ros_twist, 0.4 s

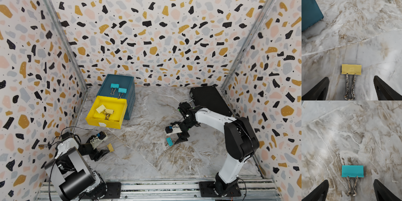R 261 -85 71, -17 50 -85, 95 33 0, 73. L 207 312 67, 43 -60 -67, -82 -58 -1, 74. Camera -147 76 874, 66 -3 -75, -1 -100 3

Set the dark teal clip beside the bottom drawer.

right_twist: {linear: {x: 0.020, y: 0.018, z: -0.057}, angular: {x: 0.03, y: -0.08, z: -0.06}}
right_gripper: {position: 0.074}
left_twist: {linear: {x: 0.033, y: -0.003, z: -0.052}, angular: {x: 0.04, y: -0.07, z: -0.10}}
left_gripper: {position: 0.074}
